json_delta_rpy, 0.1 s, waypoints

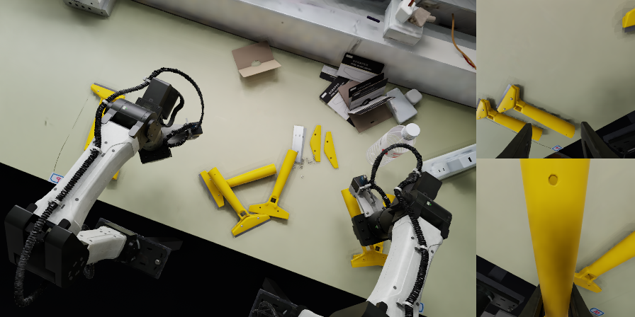R 270 -289 96, -11 6 -99, 63 -77 -12, 23. L 263 249 121, 6 15 -99, -78 -61 -14, 50. Camera 138 -24 932, 21 9 -97, 39 -92 0

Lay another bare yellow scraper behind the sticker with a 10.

{"right": {"position": {"x": 70.5, "y": -124.1, "z": -20.3}, "rotation": {"roll": -1.3, "pitch": -5.7, "yaw": -27.0}, "grip": 0.00}, "left": {"position": {"x": -24.7, "y": -124.2, "z": -9.6}, "rotation": {"roll": -3.8, "pitch": 4.8, "yaw": -46.1}}}
